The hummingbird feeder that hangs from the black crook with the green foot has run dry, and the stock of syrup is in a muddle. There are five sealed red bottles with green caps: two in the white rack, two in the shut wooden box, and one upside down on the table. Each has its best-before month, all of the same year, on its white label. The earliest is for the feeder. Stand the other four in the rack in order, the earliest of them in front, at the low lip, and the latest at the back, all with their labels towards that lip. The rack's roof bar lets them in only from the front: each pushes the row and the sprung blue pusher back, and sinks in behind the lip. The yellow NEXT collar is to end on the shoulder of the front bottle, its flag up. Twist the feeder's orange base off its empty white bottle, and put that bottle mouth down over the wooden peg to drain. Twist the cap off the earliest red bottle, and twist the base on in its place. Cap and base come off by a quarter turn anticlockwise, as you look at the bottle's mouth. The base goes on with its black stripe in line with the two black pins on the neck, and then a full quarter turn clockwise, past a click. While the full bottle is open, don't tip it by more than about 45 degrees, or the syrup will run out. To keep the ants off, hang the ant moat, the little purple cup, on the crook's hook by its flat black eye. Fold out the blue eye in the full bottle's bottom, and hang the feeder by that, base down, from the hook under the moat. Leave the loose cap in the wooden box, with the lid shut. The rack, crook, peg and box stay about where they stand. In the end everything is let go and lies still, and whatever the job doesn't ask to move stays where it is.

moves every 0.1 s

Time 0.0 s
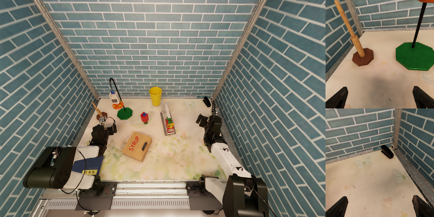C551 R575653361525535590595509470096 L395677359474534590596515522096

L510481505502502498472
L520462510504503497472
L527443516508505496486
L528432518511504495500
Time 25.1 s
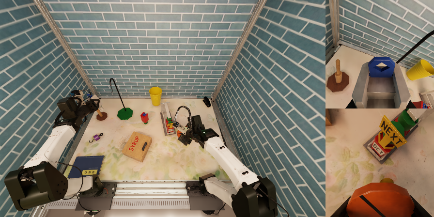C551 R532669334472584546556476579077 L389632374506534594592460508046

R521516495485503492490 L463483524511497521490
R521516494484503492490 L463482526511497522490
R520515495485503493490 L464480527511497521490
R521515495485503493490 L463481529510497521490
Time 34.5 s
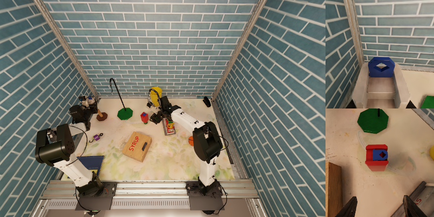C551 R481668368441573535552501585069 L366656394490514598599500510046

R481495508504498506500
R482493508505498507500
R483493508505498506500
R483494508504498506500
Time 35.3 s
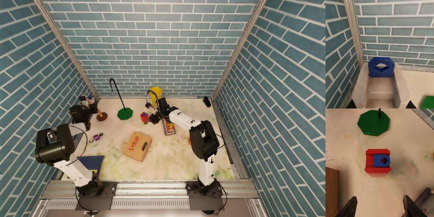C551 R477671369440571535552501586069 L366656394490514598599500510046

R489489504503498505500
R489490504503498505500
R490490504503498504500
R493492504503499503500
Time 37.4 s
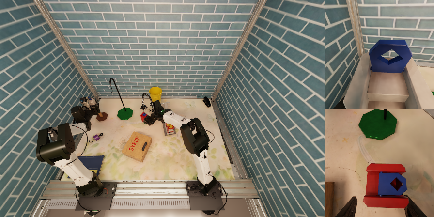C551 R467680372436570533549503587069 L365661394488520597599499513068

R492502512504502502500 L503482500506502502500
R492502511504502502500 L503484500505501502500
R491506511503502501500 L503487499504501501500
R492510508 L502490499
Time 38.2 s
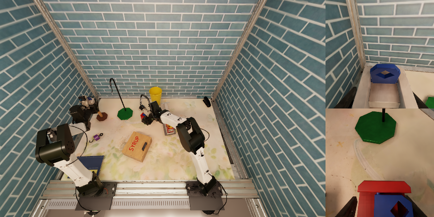C551 R463684376436568535550502586069 L365656394488514598599500512068

R496505506 L501503500
R498503505
R499501505
R499500505
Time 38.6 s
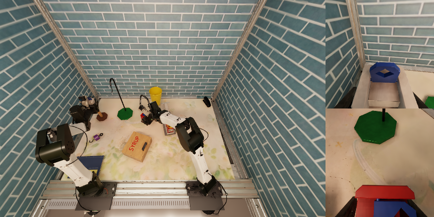C551 R462685376436568536550502586069 L365656394488514598599500512068

R500500505
R500501504
R500502503
R500501502
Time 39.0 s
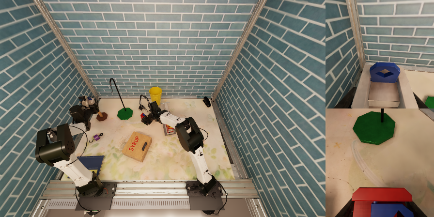C551 R462685377436568537551502586069 L365656394488514598599500512068

hold
hold
R500500500500500500467
R500500500500500500467
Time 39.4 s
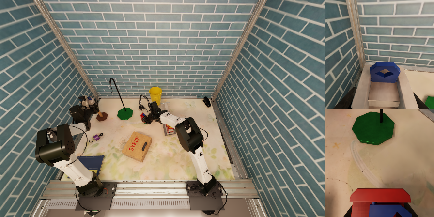C551 R462685377436567537551501586050 L365656394488514598599500512068

R500500500500500500483
R500500500500500500492
R500500500500500500491
R500500500500500500491
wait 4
R502487501499501500490 L500498485
R505474501499502500490 L501496470
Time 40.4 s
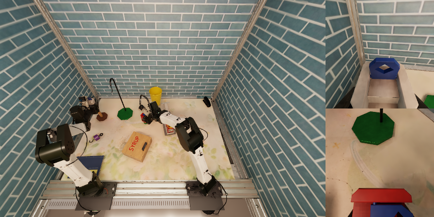C551 R462685377437568537551501586046 L366658392489516598599499512068

R506463502 L503494461500501501500
R513453500497507502490 L503490458500502502500
R520443498495511504490 L505493459498503503500
R523439495495513505490 L508501463496505502500
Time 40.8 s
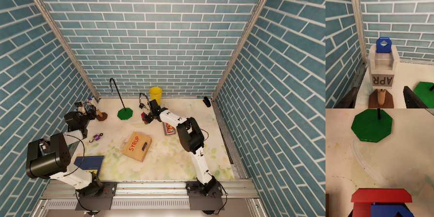C551 R464681375440572535556507582046 L367655378489517598599499511068

R526433492495515506490 L511510463491508503500
R529434491495518507490 L513517462487511504500
R528443490494517507490 L514520465486512504500
R533453485491519507490 L515521464483515505500
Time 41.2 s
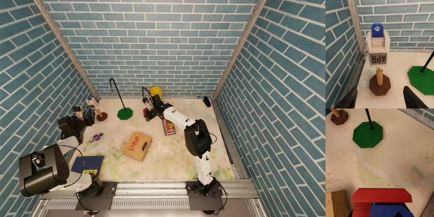C551 R470666374442571540568514572046 L369657367496526597600503504068

R538463481488521506490 L516523462480517506500
R542468477485523506490 L515522461479519507500
R543465477486525507490 L515518462480520507500
R542462478487525509490 L514517465480521507494
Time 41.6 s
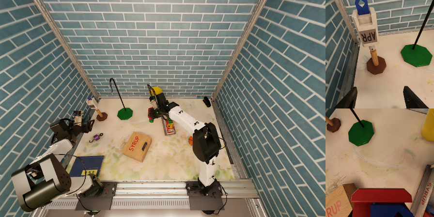C551 R479660368448575541580527553046 L371661356507543590599508489067

R541461479488525509490 L514517466480521507494
R540464479488525510490 L515522466479521506500
R540468478488526510490 L514526466478521505500
R540473476487526510490 L511526468477520506500
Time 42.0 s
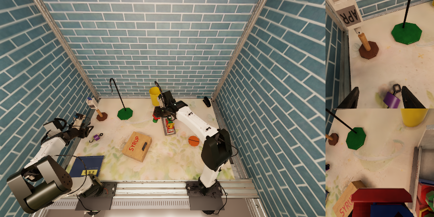C551 R489651363452576544588539528046 L373665348517561578595512470063

R540474477488526509490 L508527469476519506500
R540475477488525510490 L508527472476520506500
R540477477489525510490 L508526473476520506500
R540480476489525510490 L506525475476520506500
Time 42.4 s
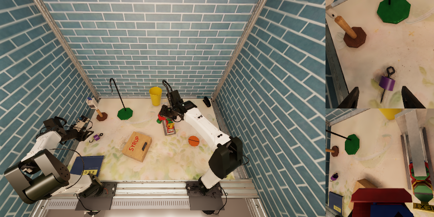C551 R499646359456578545587549501046 L374671342524576560587511452063

R539481476489526510490 L505524477476520507500
R538483476489525511490 L503524479476520507500
R538485476489525511490 L503523481476520506500
R537488474489525512490 L500523488478518505500
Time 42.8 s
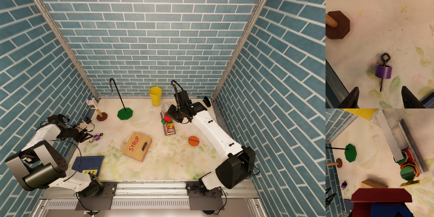C551 R508643355460579547581555477046 L373676339526587542578507438063

R534489473489524513490 L497522493479516504500
R533491473489524513490 L499516493484512502500
R533491474490523513490 L502511492489508501500
R533494475490523513490 L505506489492505499500
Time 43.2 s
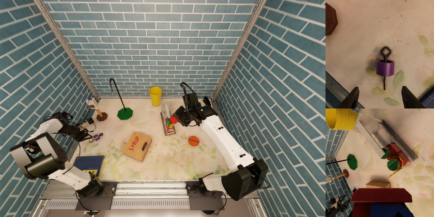C551 R520641349464580548563559450046 L371680340525593527570502429063

R532496474490523513490 L506504491494503499500
R532498474491523513490 L506503494495503498500
R531499474491523514490 L506503495496503498500
R531501474491523514490 L505502496497502498500
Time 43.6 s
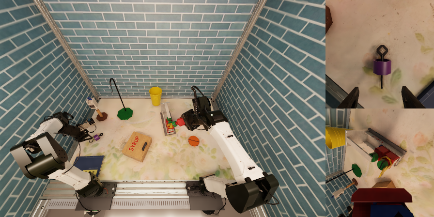C551 R530641344467580550541560431046 L372681338525594524569500428063

R529502475491523514490 L503503497498501498500
R528504474492523514490 L502502498
R527506474492522514490
R528508474492522514490
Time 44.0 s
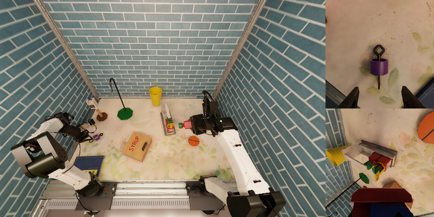C551 R541643339470580551514557419046 L372681337527594522568497427063

R527508475493522515490
R526511476493522515490
R524512475493521515490
R523513476494521515490
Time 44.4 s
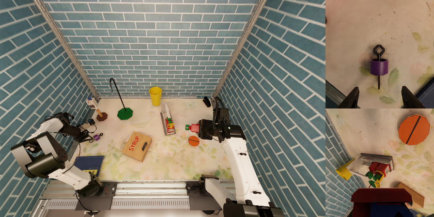C551 R551647334473580553485551415046 L372681337527594522568497427063

R522514476494520515490
R522516476494520516490
R521516477495520516490
R520518477496520516490
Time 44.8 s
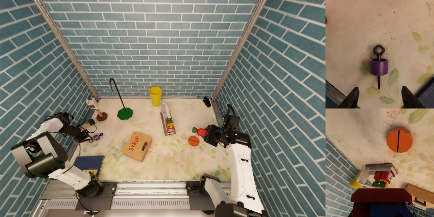C551 R562652329476580554458542419046 L372681337527594522568497427063

R518519477496519516490
R519520479498519516490
R520520482499519516490
R520523482499519516490
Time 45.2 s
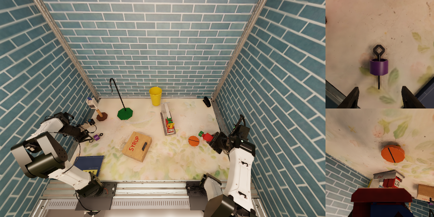C551 R572660322478580556433530431046 L372681337527594522568497427063

R519523484499519516490
R519526485500518516490
R519528486500518516490
R510520490501512512490
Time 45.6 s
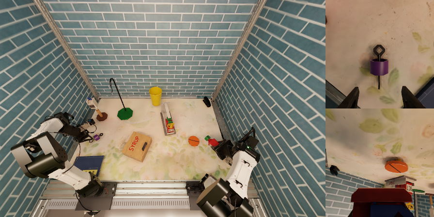C551 R582670317480579557416516449046 L372681338527594522568498427063

R509519491502511511490
R511521491503513511490
R509520491503512511490
R509525491502511510490
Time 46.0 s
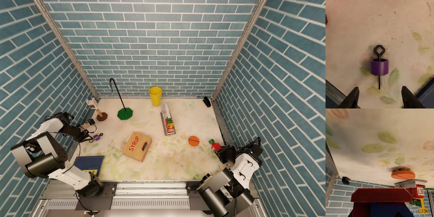C551 R588676314482579559408509461046 L372681338527594522568498427063

R510527493504511509490
R510529493504511509490
R507530493503510508490
R503525497504506505490
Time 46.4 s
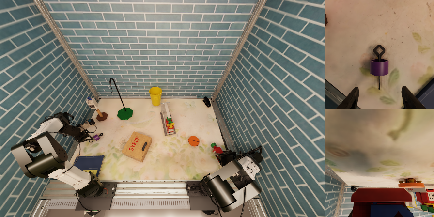C551 R593688311484578561404501473046 L372681338527594522568498427063

R499519499504504504490
R496516500504502503490
R494513500504501502490
R492512500504501503490
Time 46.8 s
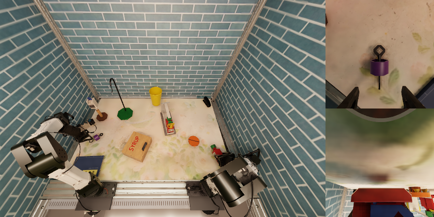C551 R594693311485577562403501476046 L372681338527594522568498427063

R491510499503500503490
R489512499503499503490
R486512497502499504490
R484512496502498505490
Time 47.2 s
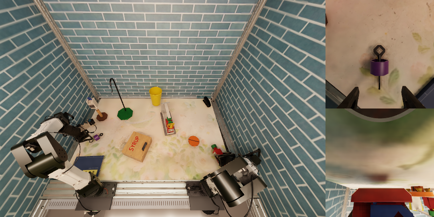C551 R595693311486577562403500478046 L372681338527594522568498427063

R485510497502497503490
R486508498502495502490
R486508498502496502490
R487509498502496502490
R487509497502496502490
R487509497502496502490
R487509497502496502490
R487509497502496502490
R487509498502496502523
R487509497502496502523
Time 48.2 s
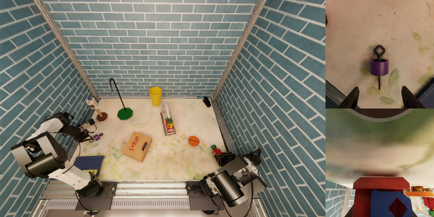C551 R595693311486577562402500478059 L372681338527594522568498427063

R487509497502496502516
R487509498502496502500
R487509497502496502500
R487509497502496502500
R487509497502496502500
R487509498502496502500
R487509497502496502500
R487509497502496502500
R487509497502496502500
R487509497502496502500
R487509497502496502500
R487509498502496502500
R487497489502496503500 L501507502
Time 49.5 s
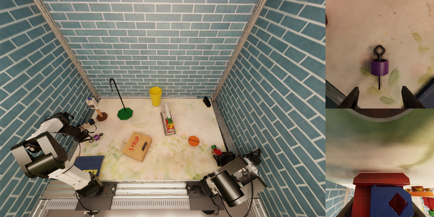C551 R595693311486577562403500477067 L372681338527594522568498427063

R486484480502495504500 L503514503
R485472474502495506500 L504521504
R484473479501495505500 L506521502
R484469482502493502500 L507526504
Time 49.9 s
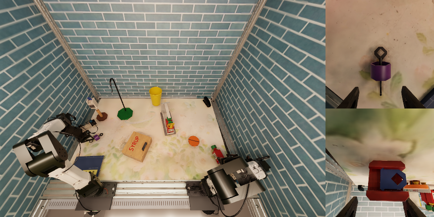C551 R598687306487577563403502476067 L373685339526594523568499427063

R485467481502491500500 L507529506
R485472485502493501500 L507525504
R483473496503488496500 L507528505
R475477505503483493500 L507530507
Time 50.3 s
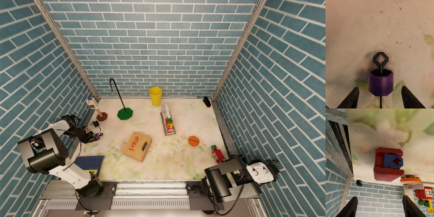C551 R599679303487577563405509470067 L374692341527594523568499427063

R474476509504480489500 L506525505
R476475510504479487500 L505517502
R477478509504480486500 L502508501
R476480508504480485500 L501505500
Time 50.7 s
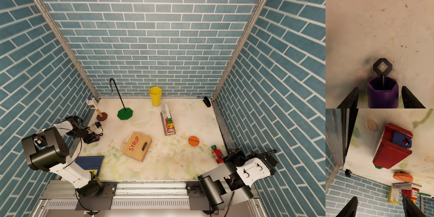C551 R594672308487576564416526452067 L375696342526594523568499427063

R476482507504480484500 L502505498
R477483506503480484500 L503505497
R478484506503480483500 L503505496
R479485506503480483500 L503504497
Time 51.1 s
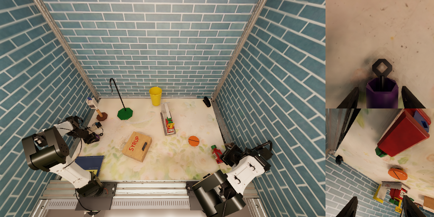C551 R588666312487575565434542438067 L376697342527594523568498427063

R478487505503480482500 L502503498
R480487506503481481500 L500502499
R481487506504481480500 L500501499500499500472
R483487506504481479500 L500501500500499500472
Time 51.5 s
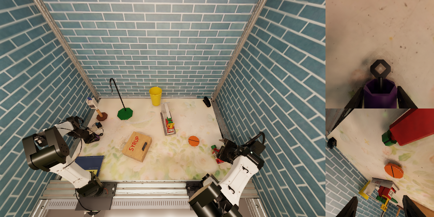C551 R582662315487575565456554428067 L376697342527594523569498427044

R484487506504481479500 L499500500500500500486
R484488507504481478500 L499500500500500500495
R483489507505481478500 L499500500500500500495
R484489507505482478500 L499500500500500500495
